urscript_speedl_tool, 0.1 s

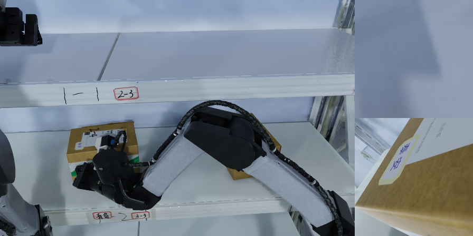R -271 514 585, -77 18 62, 55 68 49, 0. L -348 162 600, -6 55 83, 100 1 7, 93. Camera 573, 0 51 86, 100 0 0

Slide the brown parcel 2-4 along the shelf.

speedl(in_tool([0.001, -0.001, 0.024, 0.05, 0.08, 0.03]), a=5) # right
rq_move(255) # right
speedl(in_tool([0.000, 0.000, 0.000, 0.00, 0.00, 0.00]), a=5) # left
rq_move(0) # left
